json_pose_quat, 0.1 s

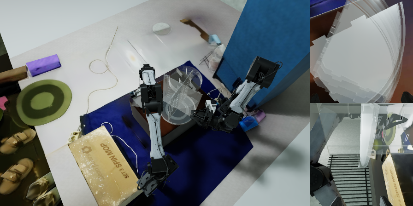R 86 -1 221, 90 44 -6, -4 -5 -100, 46. L 412 40 47, 3 6 -100, 94 -35 1, 94. Camera -99 420 1023, 39 -34 -86, -66 -75 0
{"right": {"position": [0.086, -0.001, 0.221], "rotation": [0.577, -0.622, 0.375, -0.373], "gripper": 0.046}, "left": {"position": [0.412, 0.040, 0.047], "rotation": [0.014, -0.822, -0.568, -0.029], "gripper": 0.094}}

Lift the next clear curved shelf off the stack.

{"right": {"rotation": [0.577, -0.622, 0.376, -0.374], "gripper": 0.048}, "left": {"position": [0.411, 0.048, 0.040], "rotation": [0.029, -0.820, -0.571, -0.032], "gripper": 0.095}}
